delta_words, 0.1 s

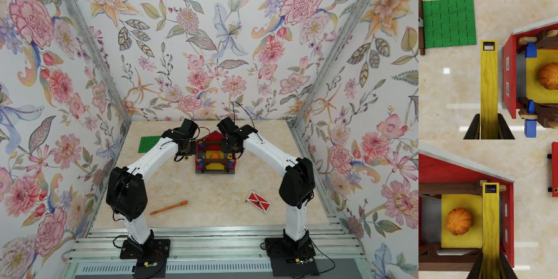R 111 705 542, -1 88 47, 100 1 -1, 15. L -105 704 526, 0 88 47, 100 -1 1, 15. Camera 872, 1 76 65, 100 -1 0

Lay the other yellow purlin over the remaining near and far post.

R left 7 up 3 away 13 tipaway 2 tipleft 1 close 15 L right 7 up 10 away 6 tipaway 1 close 15
